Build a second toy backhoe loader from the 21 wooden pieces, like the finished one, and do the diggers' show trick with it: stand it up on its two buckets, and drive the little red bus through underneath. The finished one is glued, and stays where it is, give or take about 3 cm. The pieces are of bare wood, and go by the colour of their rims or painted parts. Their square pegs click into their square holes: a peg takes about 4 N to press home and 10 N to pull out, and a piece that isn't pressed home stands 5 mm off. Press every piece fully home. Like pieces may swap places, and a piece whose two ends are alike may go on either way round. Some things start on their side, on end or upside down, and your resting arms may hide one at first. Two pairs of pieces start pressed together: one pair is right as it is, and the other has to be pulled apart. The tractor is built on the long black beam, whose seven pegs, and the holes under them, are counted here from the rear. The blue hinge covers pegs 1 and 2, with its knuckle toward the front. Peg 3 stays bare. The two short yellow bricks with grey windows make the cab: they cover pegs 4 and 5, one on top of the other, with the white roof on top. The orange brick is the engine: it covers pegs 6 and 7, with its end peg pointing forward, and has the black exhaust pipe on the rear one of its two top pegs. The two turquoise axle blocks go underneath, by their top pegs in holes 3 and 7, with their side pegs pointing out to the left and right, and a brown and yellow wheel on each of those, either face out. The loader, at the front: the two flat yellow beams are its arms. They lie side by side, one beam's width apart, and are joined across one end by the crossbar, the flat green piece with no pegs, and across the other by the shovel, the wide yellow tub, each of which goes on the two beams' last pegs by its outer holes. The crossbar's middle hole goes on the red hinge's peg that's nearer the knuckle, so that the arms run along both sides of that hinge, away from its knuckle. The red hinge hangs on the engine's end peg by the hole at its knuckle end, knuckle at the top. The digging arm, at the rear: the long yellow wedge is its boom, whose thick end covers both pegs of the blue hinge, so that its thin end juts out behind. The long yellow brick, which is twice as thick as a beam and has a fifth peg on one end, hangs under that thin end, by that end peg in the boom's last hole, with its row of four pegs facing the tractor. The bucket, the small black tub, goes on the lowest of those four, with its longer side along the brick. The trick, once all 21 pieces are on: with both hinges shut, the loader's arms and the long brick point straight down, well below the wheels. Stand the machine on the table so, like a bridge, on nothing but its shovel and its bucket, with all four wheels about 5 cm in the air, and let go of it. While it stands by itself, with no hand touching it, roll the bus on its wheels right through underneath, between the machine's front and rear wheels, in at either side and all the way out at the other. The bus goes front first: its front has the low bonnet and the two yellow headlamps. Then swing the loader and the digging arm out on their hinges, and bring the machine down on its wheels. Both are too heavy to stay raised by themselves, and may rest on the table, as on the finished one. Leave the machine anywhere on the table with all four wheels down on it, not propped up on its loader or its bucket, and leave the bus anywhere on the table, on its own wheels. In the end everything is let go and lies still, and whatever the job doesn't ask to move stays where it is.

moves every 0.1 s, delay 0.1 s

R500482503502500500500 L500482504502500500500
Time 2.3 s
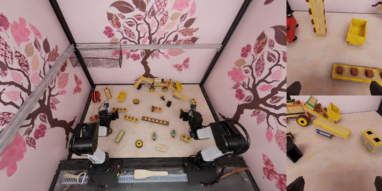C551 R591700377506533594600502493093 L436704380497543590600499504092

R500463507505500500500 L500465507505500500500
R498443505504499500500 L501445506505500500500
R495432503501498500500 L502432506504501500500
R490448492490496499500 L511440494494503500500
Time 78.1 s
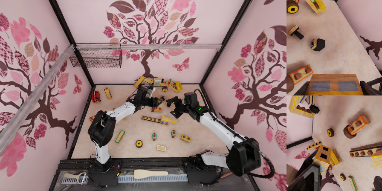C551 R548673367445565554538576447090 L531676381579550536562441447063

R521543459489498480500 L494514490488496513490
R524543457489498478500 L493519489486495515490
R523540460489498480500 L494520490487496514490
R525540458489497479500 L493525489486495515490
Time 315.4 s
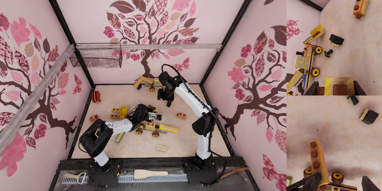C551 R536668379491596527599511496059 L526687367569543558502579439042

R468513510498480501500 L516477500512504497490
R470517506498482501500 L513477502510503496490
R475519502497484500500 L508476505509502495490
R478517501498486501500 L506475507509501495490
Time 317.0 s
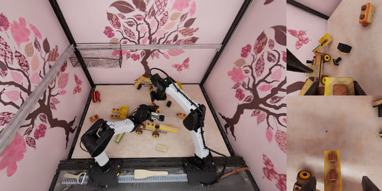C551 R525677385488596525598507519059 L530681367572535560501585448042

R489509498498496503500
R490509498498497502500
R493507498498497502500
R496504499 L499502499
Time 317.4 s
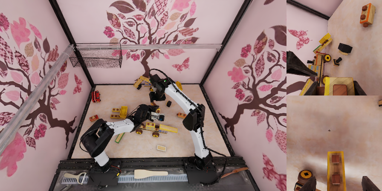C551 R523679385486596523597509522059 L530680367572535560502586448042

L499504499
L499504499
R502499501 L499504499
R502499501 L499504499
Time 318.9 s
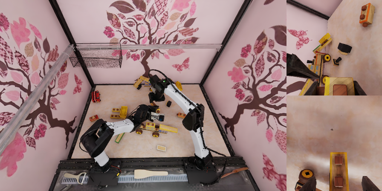C551 R522681384485596521597510523059 L530681367572535560502585448042

R497518505501500500500
R495512509503500502500
R492507511505500503500
R494506509504500502500
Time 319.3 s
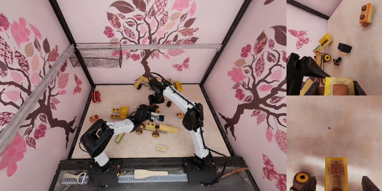C551 R522687384486597519597509523059 L530681367572535560502585448042

R495506507503500502500
R495504508503500502500
R496507507
R496506506
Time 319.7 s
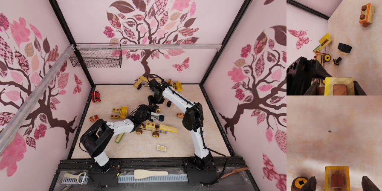C551 R521690386485597521597510523059 L530681367572535560502585448042

R497508506
R497509505
R497508505
R497506504
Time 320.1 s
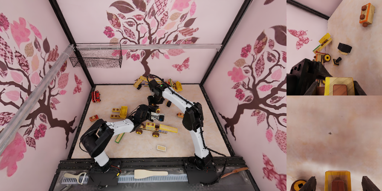C551 R521692386484596522597510523059 L530681367572535560502585448042

R498505504
R498506504
R499506503
R498506503
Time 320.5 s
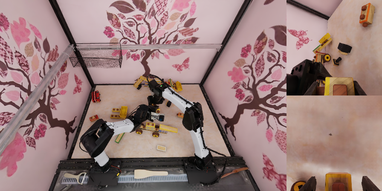C551 R520692387484596522597511523059 L530681367572535560502585448042

R499506502
R499506502
R499506502
R499506502
R499505502500500500460
R499504502500500500460
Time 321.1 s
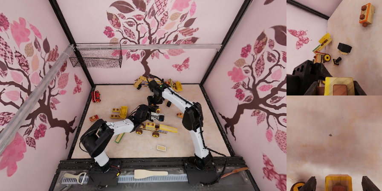C551 R520693387484596522597511523041 L530681367572535560502585448042

R499502501500500500476
R499501501500500500487
R500500501500500500487
R500500501500500500487
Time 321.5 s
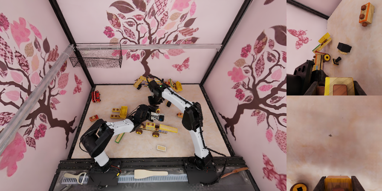C551 R520694387484596522597511523031 L530682367572536560501585447043

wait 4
L501498500
hold
hold
hold
L501498500
L501498500
hold
hold
hold
L501498500500500500517
L501498500500500500517
L501498500500500500514
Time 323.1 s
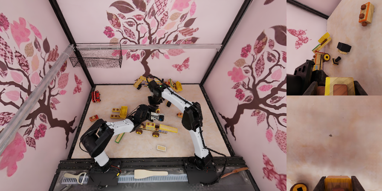C551 R520695387484596522597510524031 L530681367572535560502585448058

R500497500
R499496500
R499496500
R499496500
R500497499
R500498499 L493496496500500500500
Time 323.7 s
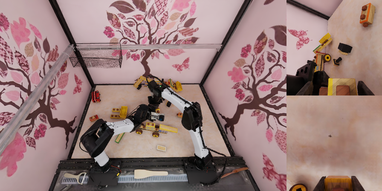C551 R520695388484596522597510524031 L530681367572535560502586448058

R500498499 L486491492500499499500
R500498499 L480489487
R500498499 L476491483
R503503498500507498490 L470492479499499501500
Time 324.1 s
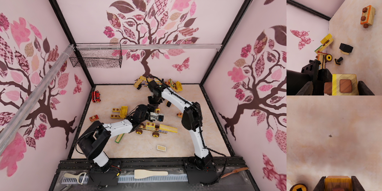C551 R520694388484596522597511524031 L527677364573534560502586449058

R506509496499514495490 L465492477498497501500
R510513496499520492490 L456499481494492503500
R511518493499523491490 L451509487488487506500
R509518493498518492490 L459521494486487508500
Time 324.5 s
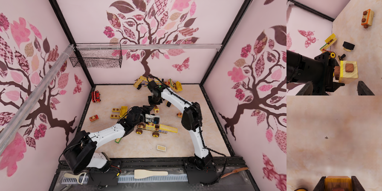C551 R521695388491596525599507510031 L518669357572532562505586450058

R512523493498520491490 L455526496483484509500
R515527492498522489490 L451527496481482509500
R518529491499525488490 L443521495480479507500
R518529490500526487490 L441517495480478506500
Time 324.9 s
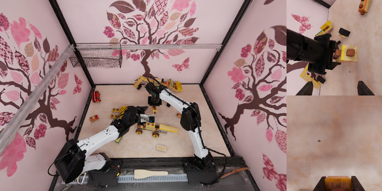C551 R523697387501596527600501492031 L506671356561544566508580440058

R516524491500520489490 L456516496484483505500
R517522492502519489490 L458517495483483505500
R518521492503520488490 L455517493482482505500
R516519493502517489490 L460513494485484504500
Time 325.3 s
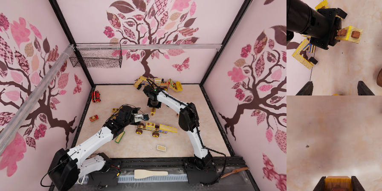C551 R525701386511595528597496476031 L496673355551554567513572432058

R516519493504518489490 L457511493486483504500
R518519492505520489490 L455513491484482504500
R517516493504517490490 L460513493486484503500
R518517492505518489490 L458512492485483503500
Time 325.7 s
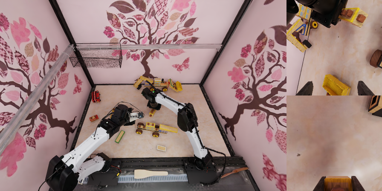C551 R527703385522593531590492458031 L483674354538564567523563426058

R519518491507519487490 L455513490484482503500
R518517492506516488490 L462511490486485502500
R519516491507516488490 L460513489484484502500
R521514491509517487490 L459516487482484502500
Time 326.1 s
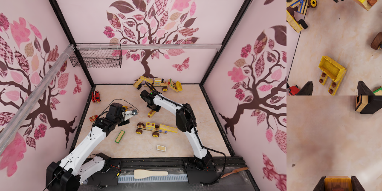C551 R529705385531589533583492445031 L472675353528572564533555423058

R520513492507515488490 L465515489484486502500
R519512492509515488490 L464517486483486501500
R520512492511516487490 L462519483481485500500
R519510492509513488490 L468517485483487500500
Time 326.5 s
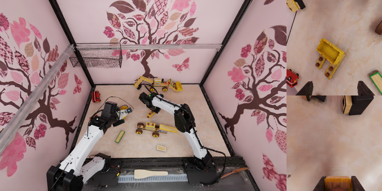C551 R532706384540584537574494433031 L460677352517579558544547423058

R519509492511514487490 L465516484482486499500
R520508492512514487490 L466517482481486498500
R520508492511512488490 L470516483483488498500
R518512492508510488490 L472515483484489498500
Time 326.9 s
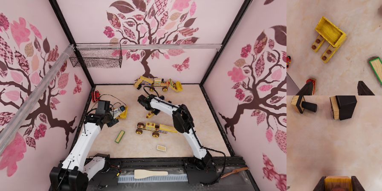C551 R533706383548578540564500424031 L448679351509586551557537427058

R517515493506507489490 L478515482485491498500
R515516495505506490490 L479513484485492498500
R514515494504504490490 L483512485487494498500
R511515496503502491490 L487512485488495498500
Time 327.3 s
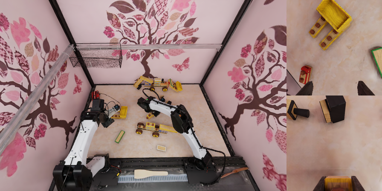C551 R535709383553575541559502420031 L442680349506590543565530430058

R510514496502501491490 L490512485489496498500
R510514496501501492490 L490511486490496498500
R510514496500501492490 L490510487490497498500
R510514495500500492490 L492509488491497498500
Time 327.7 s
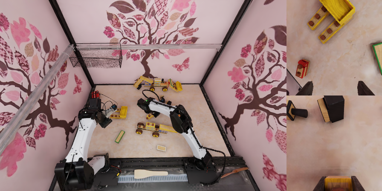C551 R535711383553574542558504419031 L438681347505592540568526432058

R510515495499500491490 L496509489492499499500
R511517495499500491490 L499509489493500499500
R510514495499500491490 L500508489493500499500
R510511495500500492490 L500508490493500499500
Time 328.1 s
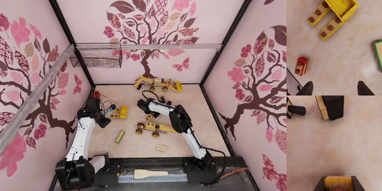C551 R535713383553574541558503419031 L437681347505592538569525432058

R510509495500500492490 L500508490493500499500
R510508495500500492490 L500507492495500499500
R510507495500500492490 L500504494497500499500
R511507495500500492490 L500503496
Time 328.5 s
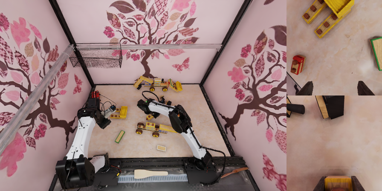C551 R535714383554573542558503419031 L437683345505594534569521431058

R510507495499500492490 L500502498
R507505496499500494490 L500502499
R504501498499500496490
R503500498
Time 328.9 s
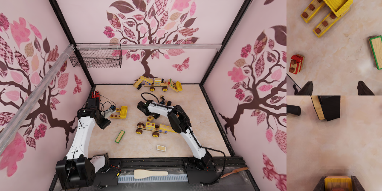C551 R537715382558570542559500419031 L437683345506594533569520431058

R502500499
hold
hold
hold
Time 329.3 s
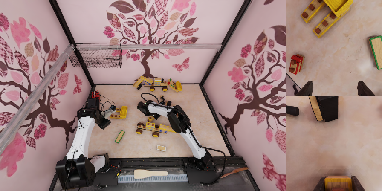C551 R538715381559569542559498419031 L437683345506594533569520431058

hold
hold
hold
hold
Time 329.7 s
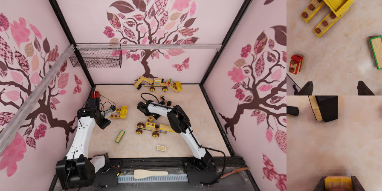C551 R538715381559569541559498419031 L437683345506594533569520431058

hold
hold
hold
R499500500500500502529
R499500500500500501529
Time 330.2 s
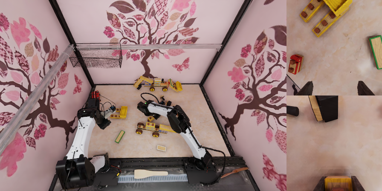C551 R538715381559569541559498419039 L437683345506594533569520431058

R499500500500500501520
hold
hold
hold
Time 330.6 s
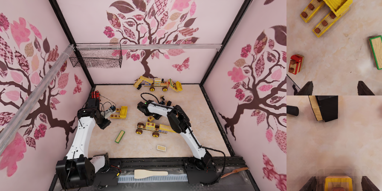C551 R538715381559569541559498419059 L437683345506594533569520431058

R493492498501500501500
R487483497502500501500
R484478494
R483478488
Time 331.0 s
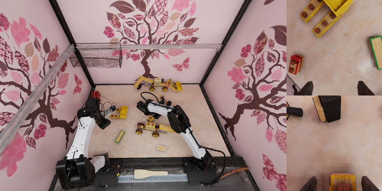C551 R535712382557570543558501419059 L437683345506594533569520431058

R484477484497499500500
R485475485495498502500
R494477498492495507500
R503481510490492511500
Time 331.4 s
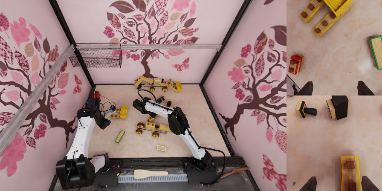C551 R527704380552573544561505421059 L437683345506594533569520431058

R507482520490487515500
R507477530493484519500
R503474535496480520500
R497476535499476520500
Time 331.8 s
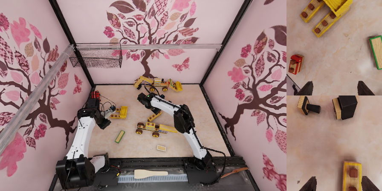C551 R532700387537584540567506426059 L437683345506594533569520431058

R496479532501472518500
R497479530503471516500
R498475531507470515500
R499470531510470515500
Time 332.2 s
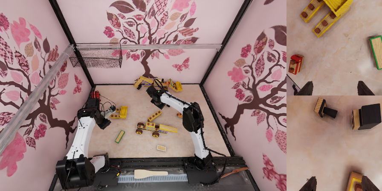C551 R536699394516589542581513442059 L437683345506594533569520431058

R501469529512469513500
R502468528514469512500
R503468525516468511500
R503469523518468509500
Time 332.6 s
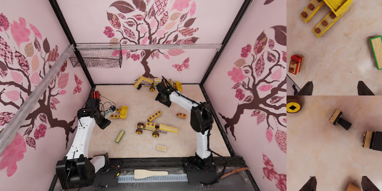C551 R541696400496588547590523464059 L437683345506594533569520431058

R505469520519468508500
R505468519521468507500
R506468517522469506500
R507469515523469505500
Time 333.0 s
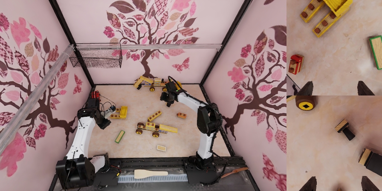C551 R548695402479583551595529490059 L437683345506594533569520431058

R507470512524469504500
R508472510525469503500
R508474508526469502500
R508475506527469501500
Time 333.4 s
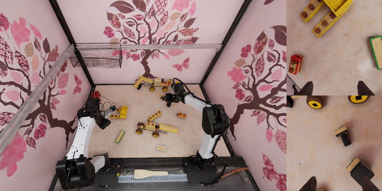C551 R554695402467578553594530514059 L437683345506594533569520431058

R508480504527470501500
R508484503527470501500
R508487501527470501500
R508488500528470500500
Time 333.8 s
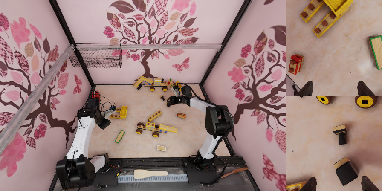C551 R561698400453570554587525542059 L437683345506594533569520431058

R508492498529470500500
R507496496529470500500
R501493498524477501500
R498497499521479501500
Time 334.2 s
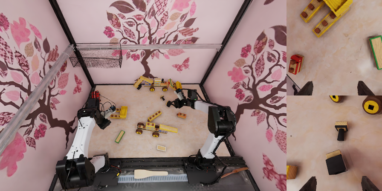C551 R567701398442562554575515564059 L437683345506594533569520431058

R497501498519482502500
R499505497517483502500
R501506496515486502500
R499500499513488502500
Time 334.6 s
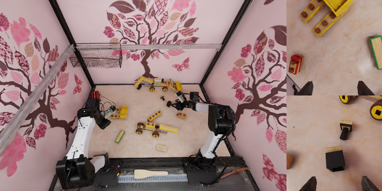C551 R568705397436557552567507574059 L437683345506594533569520431058

R494497501512490503500
R491497502510491503500
R490499503508493503500
R490500503507493503500
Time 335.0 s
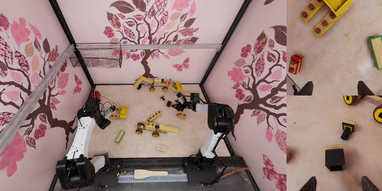C551 R568706397434554552563503578059 L437683345506594533569520431058

R489499503507494503500
R490496503507494503500
R491493502507495503500
R491492501506495503500
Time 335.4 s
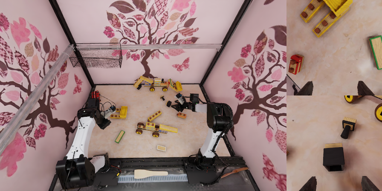C551 R568708398434554552562502578059 L437683345506594533569520431058

R491493501506495503500
R491493500505495503500
R491493500505495503500
R492495500504495503500
